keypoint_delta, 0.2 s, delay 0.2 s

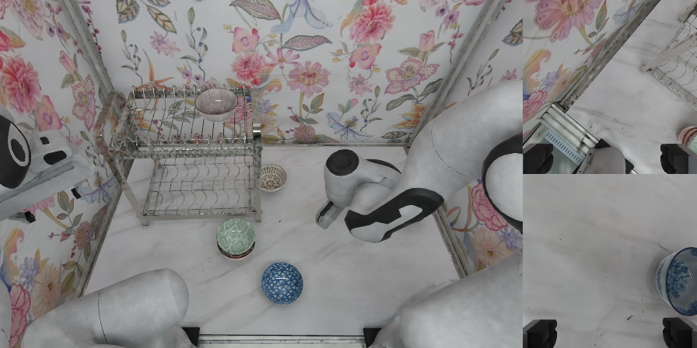R 246 753 497, 24 95 21, 68 -32 66, 76. L -415 494 330, 0 100 0, 77 0 64, 78. Camera 880, 0 77 64, 100 0 0

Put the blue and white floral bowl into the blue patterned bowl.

R536504545499502499503497505 L500500500
